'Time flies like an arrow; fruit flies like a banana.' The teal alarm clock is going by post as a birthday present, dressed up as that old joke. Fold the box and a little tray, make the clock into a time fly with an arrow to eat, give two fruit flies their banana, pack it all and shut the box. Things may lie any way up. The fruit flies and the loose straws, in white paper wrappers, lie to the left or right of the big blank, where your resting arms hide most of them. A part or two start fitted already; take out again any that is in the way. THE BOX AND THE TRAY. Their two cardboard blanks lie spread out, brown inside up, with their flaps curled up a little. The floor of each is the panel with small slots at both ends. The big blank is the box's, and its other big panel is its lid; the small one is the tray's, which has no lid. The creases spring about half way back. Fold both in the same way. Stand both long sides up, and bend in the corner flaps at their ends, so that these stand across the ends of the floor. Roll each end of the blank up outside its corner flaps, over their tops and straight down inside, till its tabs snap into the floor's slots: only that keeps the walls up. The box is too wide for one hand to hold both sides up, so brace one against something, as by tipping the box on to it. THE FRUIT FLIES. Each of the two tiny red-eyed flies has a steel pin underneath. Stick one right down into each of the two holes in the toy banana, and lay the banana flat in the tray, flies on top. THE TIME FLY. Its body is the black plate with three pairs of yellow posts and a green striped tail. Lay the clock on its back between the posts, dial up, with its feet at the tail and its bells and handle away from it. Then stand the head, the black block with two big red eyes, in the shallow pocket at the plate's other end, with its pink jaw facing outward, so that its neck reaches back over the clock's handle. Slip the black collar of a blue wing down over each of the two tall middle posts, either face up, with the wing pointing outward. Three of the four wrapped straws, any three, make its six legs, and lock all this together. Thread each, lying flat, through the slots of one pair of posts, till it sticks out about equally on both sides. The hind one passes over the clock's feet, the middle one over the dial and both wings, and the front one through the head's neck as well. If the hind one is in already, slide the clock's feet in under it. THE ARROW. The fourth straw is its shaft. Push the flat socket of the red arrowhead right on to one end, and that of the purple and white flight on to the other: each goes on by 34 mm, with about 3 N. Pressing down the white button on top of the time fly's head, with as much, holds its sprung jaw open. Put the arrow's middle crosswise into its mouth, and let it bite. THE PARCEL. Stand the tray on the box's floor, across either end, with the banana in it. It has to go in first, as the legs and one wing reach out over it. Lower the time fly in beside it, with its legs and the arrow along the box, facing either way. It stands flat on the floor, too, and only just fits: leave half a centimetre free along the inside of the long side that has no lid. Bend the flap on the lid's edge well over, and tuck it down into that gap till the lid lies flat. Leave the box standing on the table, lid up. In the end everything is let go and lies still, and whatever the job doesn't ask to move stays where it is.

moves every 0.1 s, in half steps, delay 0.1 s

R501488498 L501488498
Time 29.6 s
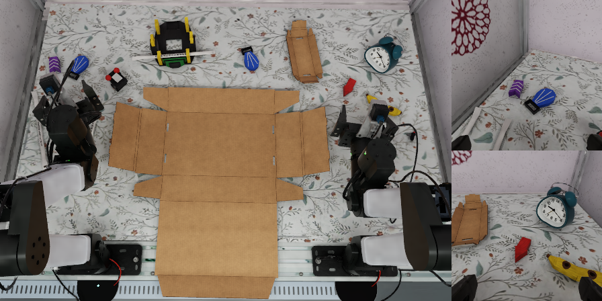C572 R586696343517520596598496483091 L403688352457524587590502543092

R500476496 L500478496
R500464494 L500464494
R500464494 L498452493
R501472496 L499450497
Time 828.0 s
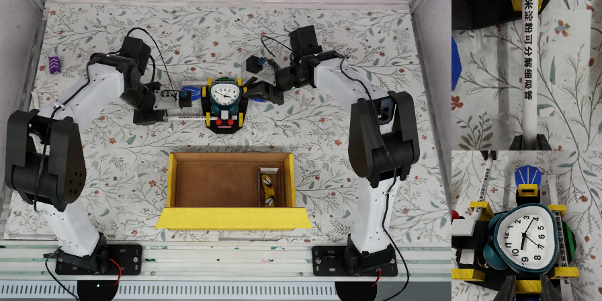C572 R513705359417556502502500600024 L462710342534594499499499400010

L513498505
L515498506
L512500507
L514500508
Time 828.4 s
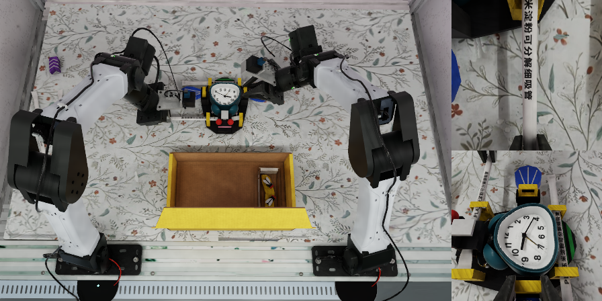C572 R513705359417556502502500600024 L464710342534594499499499400010

L514500508
L511500506
L506500507
L502500507
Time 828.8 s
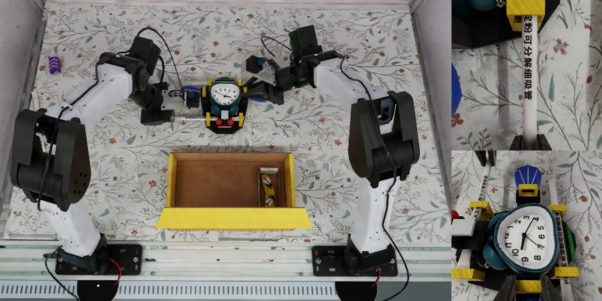C572 R513705359417556502502500600024 L467710342534594499498499400010

L500500506
L500498506
L500500506
L500498506
L500500506
L500500506
L500500506
L500500506
L500498506
L500500506
L500500506
L513500505
L526498505502498501500
L537498503
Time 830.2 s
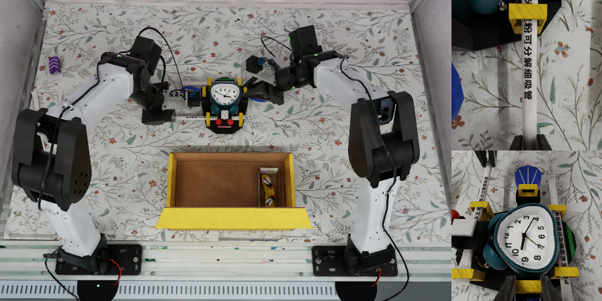C572 R513705359417556502502500600024 L468710343534594499498499400010

L544500504
L543498506
L540500507
L534500506
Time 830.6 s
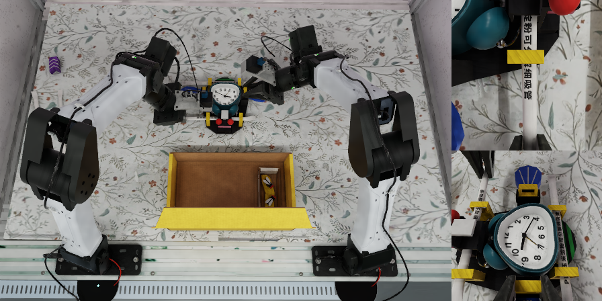C572 R513705359417556502502500600024 L475710342534594499498499400010

L519500505
L515498506
L512500507
L516500508
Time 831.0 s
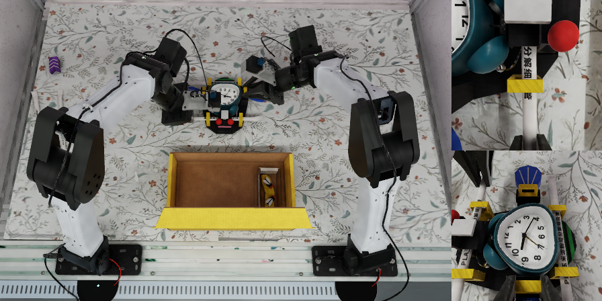C572 R513705359417556502502500600024 L479710342535594499499499400010

L517500506
L517500506
L514500508
L510500508
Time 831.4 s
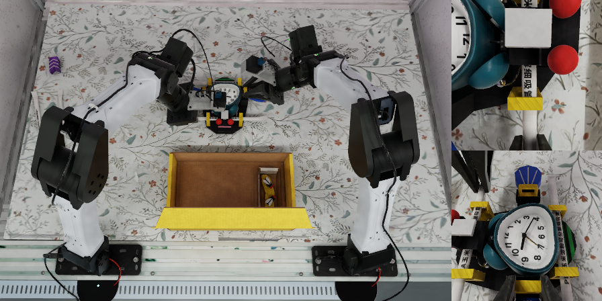C572 R513705359417556502502500600024 L482710342535594498499499400010

L503500508
L499500508
L497500507
L497500507
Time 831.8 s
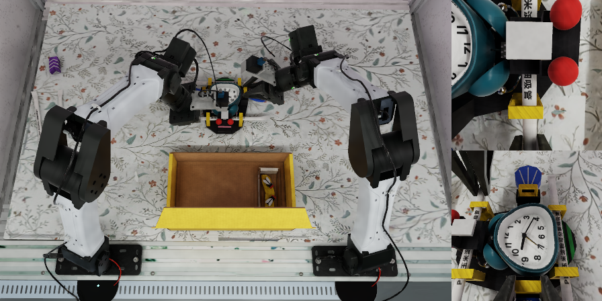C572 R513705359417556502502500600024 L484710342535594498499499400010

L497500507
L497500507
L497500507
L497500507
L498500506
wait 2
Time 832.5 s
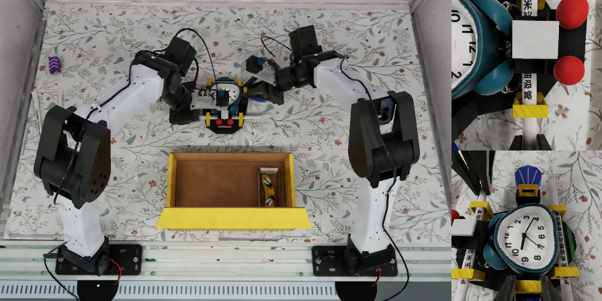C572 R513705359417556502502500600024 L483710343534594500499500400010

hold
hold
hold
L499500497500498500514
hold
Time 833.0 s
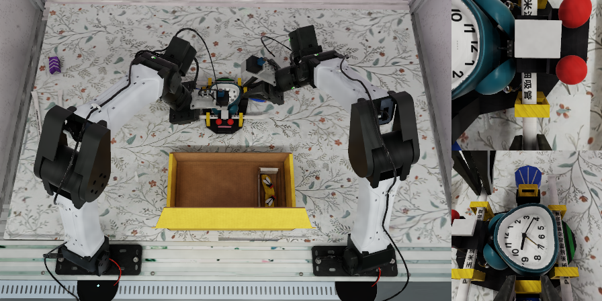C572 R513705359417556502502500600024 L483710343534594500499500400013

L499500497500498500507
hold
L500500496
L498500495
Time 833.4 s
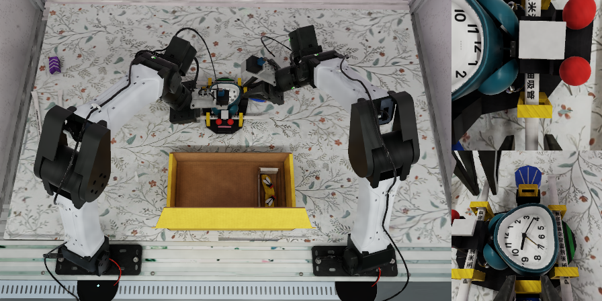C572 R513705359417556502502500600024 L483710344534594501500501400023

L498500495
L498500495
L498500495
L498500495
L498500495
L500500496
L500502496
L498502495
L498500495
L498502495
L500500496
L500500496
L500500496
L498500495
L499484497503500499500
L500470500506500496500
L501454503510500495500
L502440505514500492500
L497412503513500494500
L489392502508500495500
L460402498505486498500
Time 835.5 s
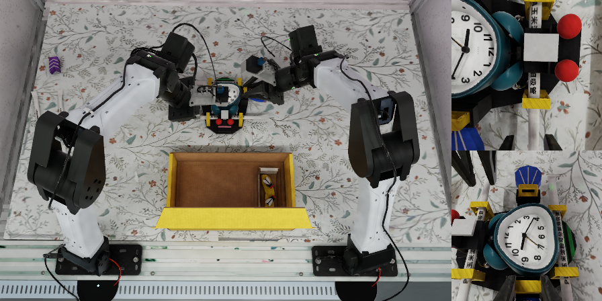C572 R513705359417556502502500600024 L484705344535593504500504400023

L436418495503472499500
L431448489498472499500
L421474487496464500500
L418494484493460502500
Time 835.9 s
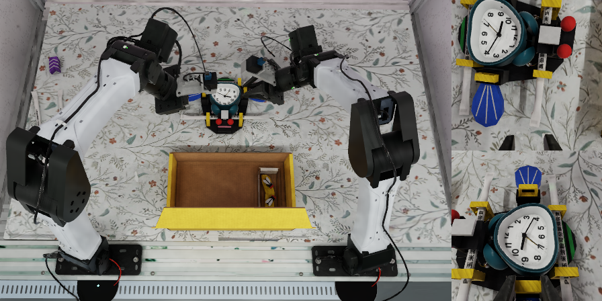C572 R513705359417556502502500600024 L477692345536593511511508401023

L435498486495468502500
L431488495502464501500
L425484500504460500500
L437486497504466500500
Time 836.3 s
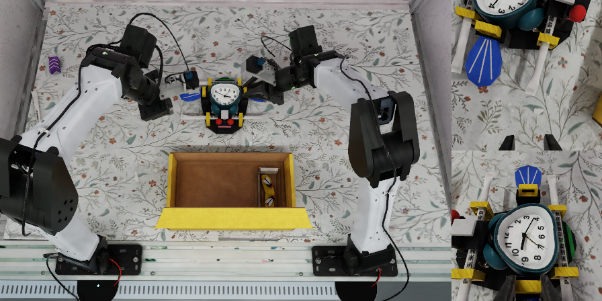C572 R513705359417556502502500600024 L466694342532594512528503404023

L430484499504462500500
L429486496504460500500
L443490493503468499500
L433488492504462500500
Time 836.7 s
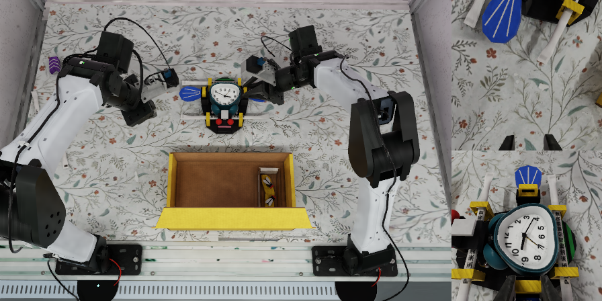C572 R513705359417556502502500600024 L455693340529594517546502411023

L429488490504460500500
L442490489504468500500
L433488490504464500500
L430490488504460500500
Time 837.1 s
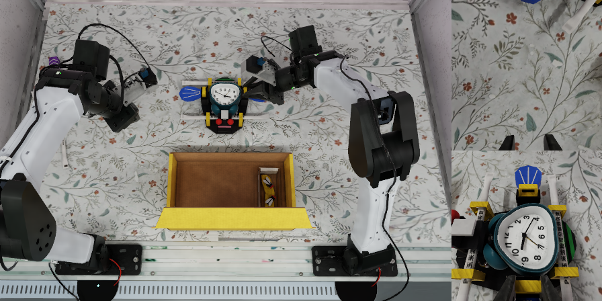C572 R513705359417556502502500600024 L445693338525594522561502421023

L442492489504466500500
L435490486504462501500
L432490483504460500500
L421494472503452499500
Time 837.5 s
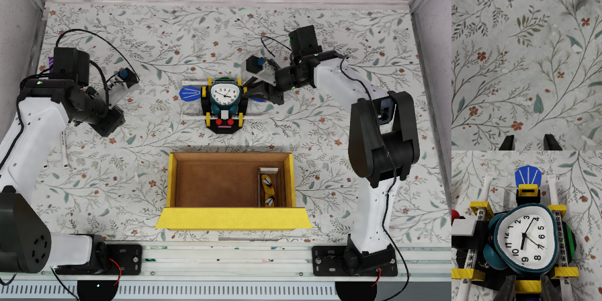C572 R513705359417556502502500600024 L435693335521594525575501434023

L411494469504448501500
L417494466504448501500
L419494465504448501500
L419494465504446501500
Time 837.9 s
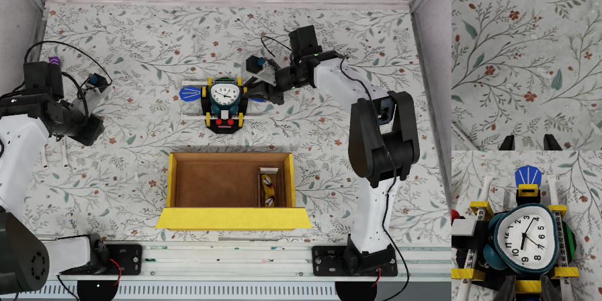C572 R513705359417556502502500600024 L422694329514595529590501455023

L420496463504446501500
L423496460504448501500
L424496458504448500500
L430498459504450500500
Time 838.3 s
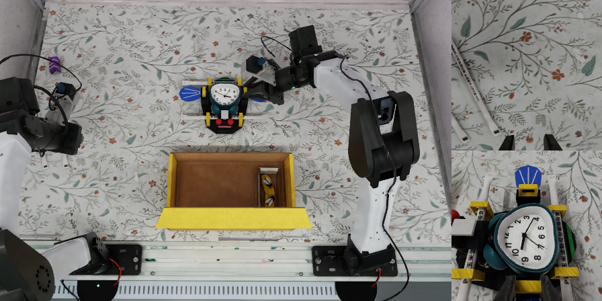C572 R513705359417556502502500600024 L412694323507595531598500479023

L439500462504454501500
L452500469504464501500
L463508480503472503500
L469512486503478503500
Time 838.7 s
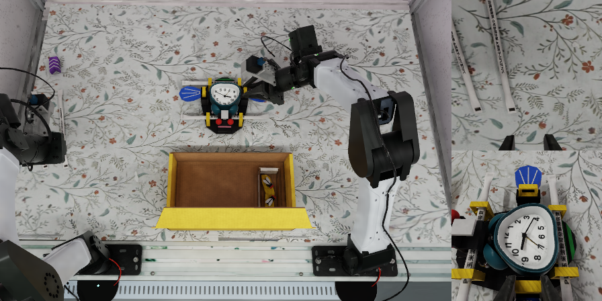C572 R513705359417556502502500600024 L402695316499595532600499504023

L476516491503484503500
L477512493505486504500
L478508496505488504500
L479508499507490505500
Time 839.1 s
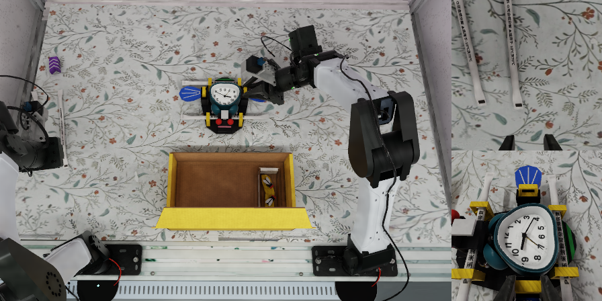C572 R513705359417556502502500600024 L399698313497595531599499512023

L479506499507490505500
L480508497505490504500
L482502497505492504500
L485498501505494504500
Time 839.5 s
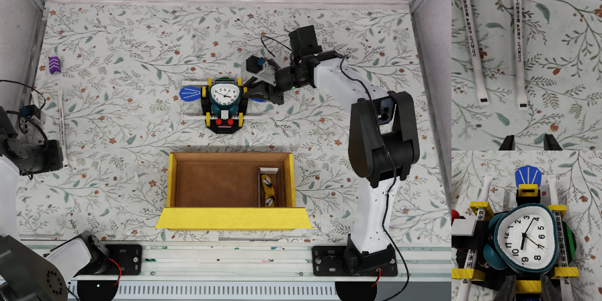C572 R513705359417556502502500600024 L398700312496595531599499516023

L489496502505496504500
L490496503505496504500
L491496501503496503500
L492496499
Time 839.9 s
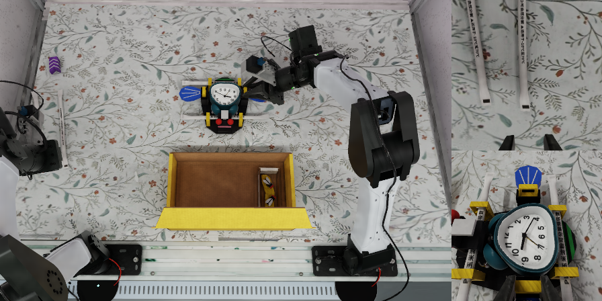C572 R513705359417556502502500600024 L397701312496595532598499517023

L492496499
L492496499
L492496499
L492496499
L494496500
L496498500
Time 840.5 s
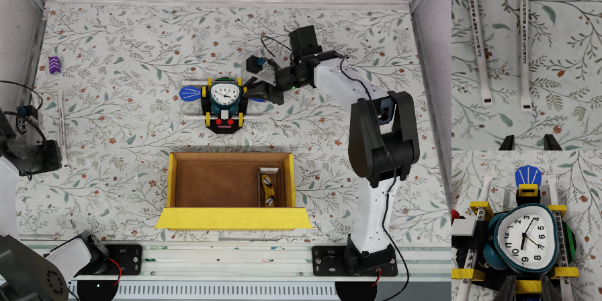C572 R513705359417556502502500600024 L396700312495595532598499518023

hold
hold
hold
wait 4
L498498506
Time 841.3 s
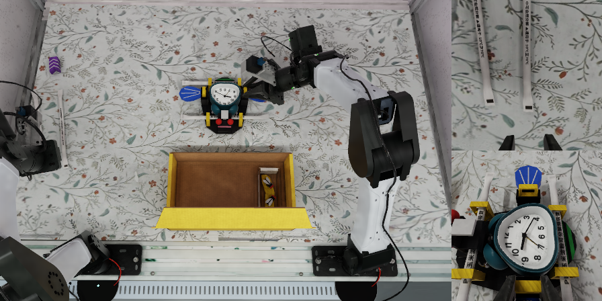C572 R513705359417556502502500600024 L396700312494594533598500519023

L498498512
L497498518
L498498523
L495498524
L496492522
L497490520
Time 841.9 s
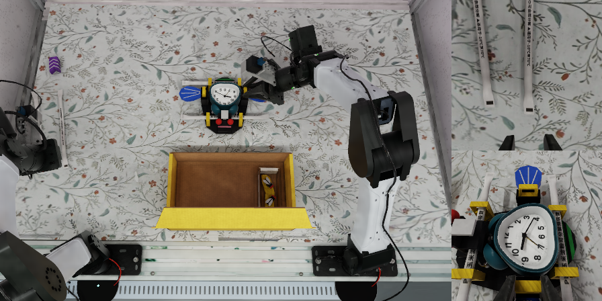C572 R513705359417556502502500600024 L396701313494595532598499520023

L497490518
L498490516
L498490516
L498490516
L498492516
L499492515
L499494513
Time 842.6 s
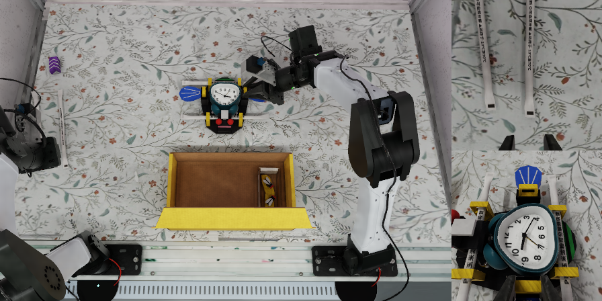C572 R513705359417556502502500600024 L395701314494594532598500520023

L501496509
L501496509
L501496509
L501496509
L501496509
L500496506
L499496504
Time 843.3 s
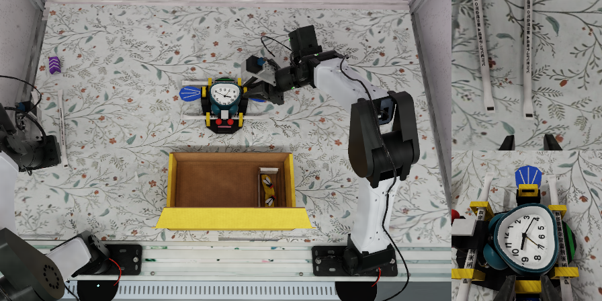C572 R513705359417556502502500600024 L395701315494594533598500520023

hold
hold
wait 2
L499516504
L498532510
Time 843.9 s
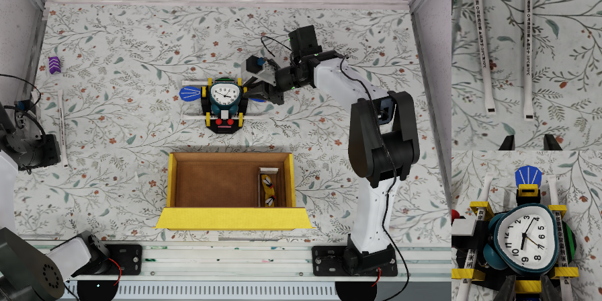C572 R513705359417556502502500600024 L395700316493594533598500520023

L497544514
L499552513
L501554509
L502548507
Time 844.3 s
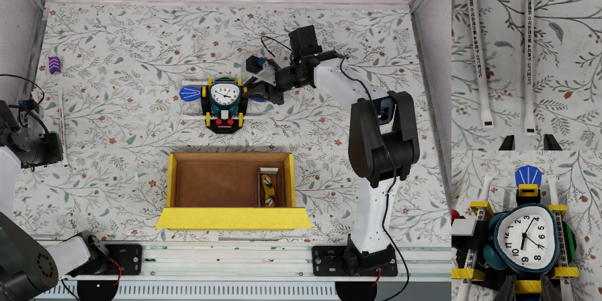C572 R513705359417556502502500600024 L394704318494594533598500519023

L500540506
L501528503
L502524501
L503526499
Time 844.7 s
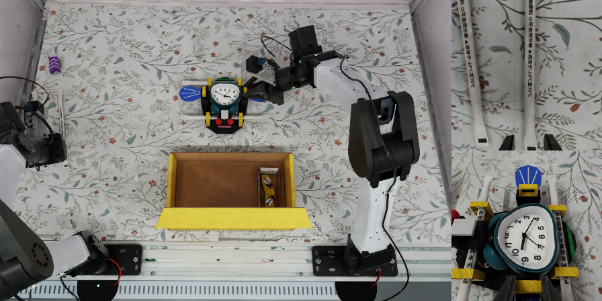C572 R513705359417556502502500600024 L394710320494594533598500519023

L505530498
L506534496
L506532496
L505528493
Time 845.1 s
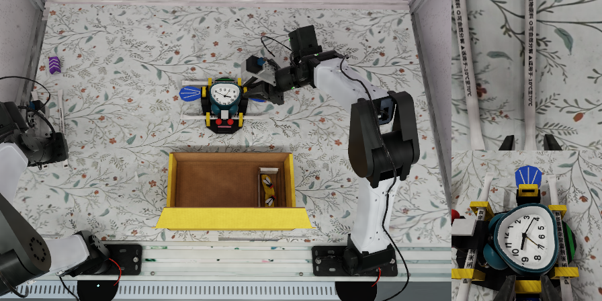C572 R513705359417556502502500600024 L394712321493594534598500519023

L505522491
L506516489
L507514488
L507516488
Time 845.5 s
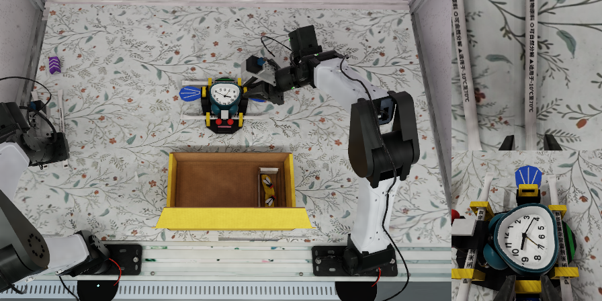C572 R513705359417556502502500600024 L393713322493594534598500519023

L508516486
L508516486
L508516486
L508516486
L508516486
L508516486
L508516486
L507514488
L505508493
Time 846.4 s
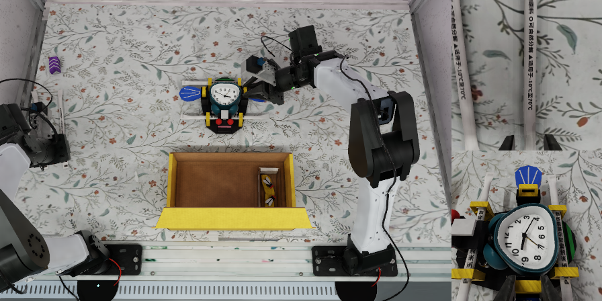C572 R513705359417556502502500600024 L394714321493594533598500519023

L501504496
hold
hold
L499506502
L500512504
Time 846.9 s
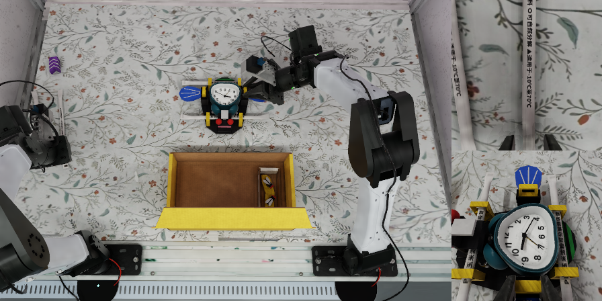C572 R513705359417556502502500600024 L394715320494594533598500519023

L500514504
L500514504
L498510506
L498506506
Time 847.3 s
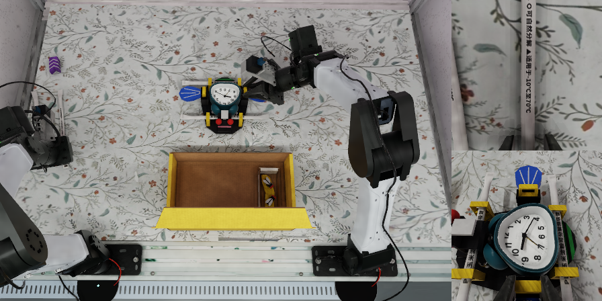C572 R513705359417556502502500600024 L394717321494594532598500519023

L499502504
hold
hold
hold
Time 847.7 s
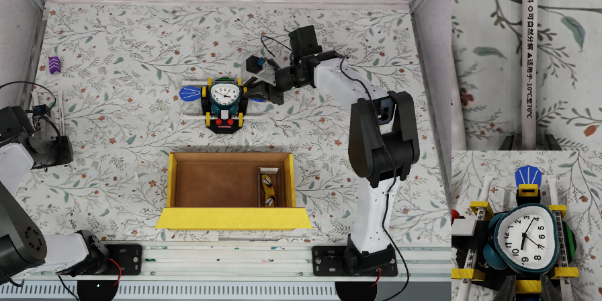C572 R513705359417556502502500600024 L394718321494594533598500519023

L500500500502502501495
L500500500502502501495
L500500500500502500495
L500500500500502500495
L502500501500502500495
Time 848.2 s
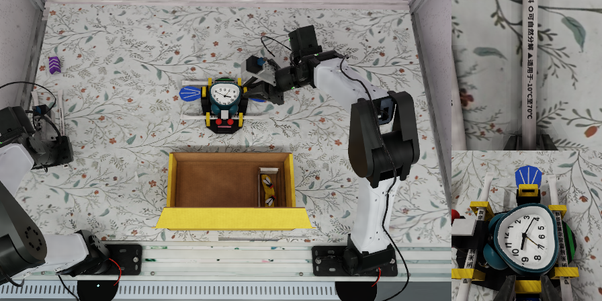C572 R513705359417556502502500600024 L394718321493594533598500519016

L500498500500502500495
L500500500500502500495
L500500500500502500495
L500500500500502500495
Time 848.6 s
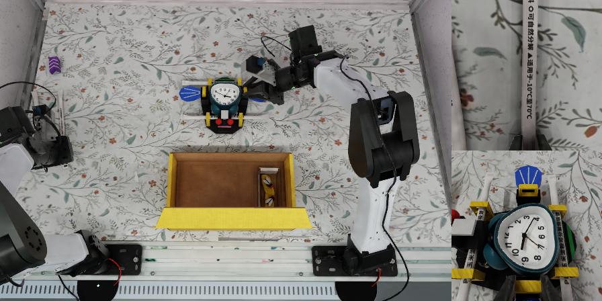C572 R513705359417556502502500600024 L394718321493594533598500519010

L502500501500502500495
L502500501500502500495
L500500500500500500508
hold
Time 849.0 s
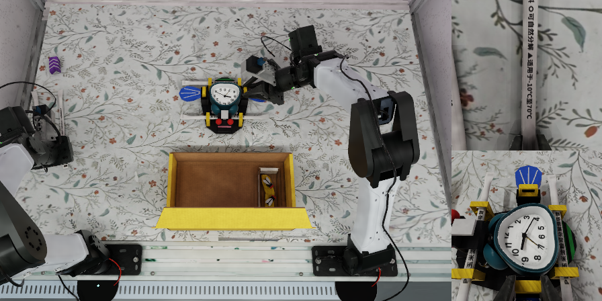C572 R513705359417556502502500600024 L394718321493594533598500519010

hold
hold
L503456503500504500500
L504412506500508500500
L509406516497524501500
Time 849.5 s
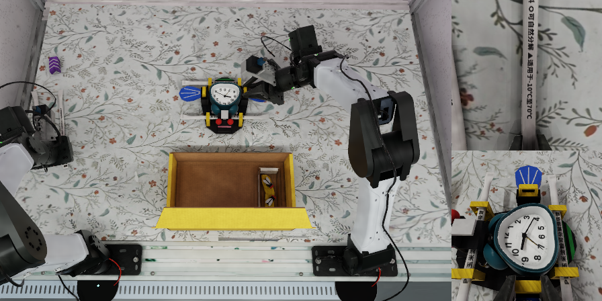C572 R513705359417556502502500600024 L394717321494594532598500519010

L513418526497538503500
L523456524491550501500
L530484516485556499500
L529492520486558497500
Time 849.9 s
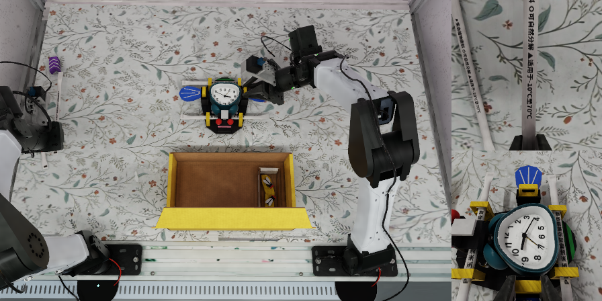C572 R513705359417556502502500600024 L394705327496594533600503504010

L529488526490560498500
L527482530492562499500
L529482530494562498500
L530484528494562498500
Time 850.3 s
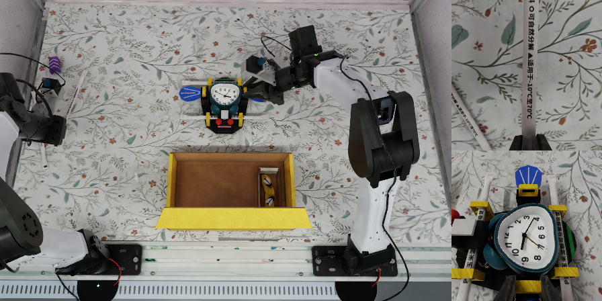C572 R513705359417556502502500600024 L397705332503596528597504477010

L531486527495562496500
L531484527495562496500
L531484527496562494500
L533484525496562494500
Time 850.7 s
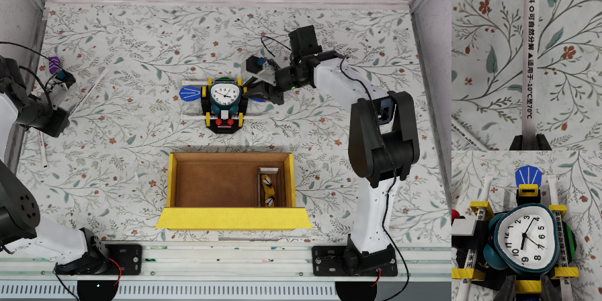C572 R513705359417556502502500600024 L399704337509597524589503454010

L534484524497562492500
L537484520497562492500
L535484520497560490500
L538484519497560490500
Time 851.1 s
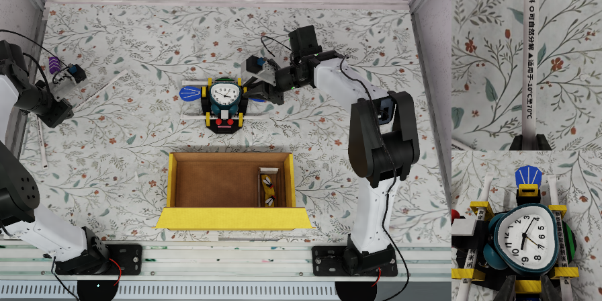C572 R513705359417556502502500600024 L402702343515597519570503429010

L538484519498560489500
L539484515497562486500
L540484513497562486500
L541484511497562486500
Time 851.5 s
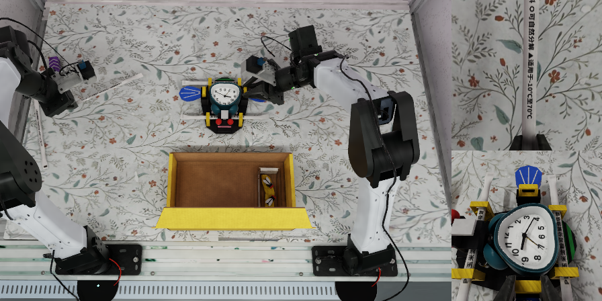C572 R513705359417556502502500600024 L405701349520597515551503414010

L544486508497560484500
L544488508497560484500
L542492507497560484500
L545512506497552484500
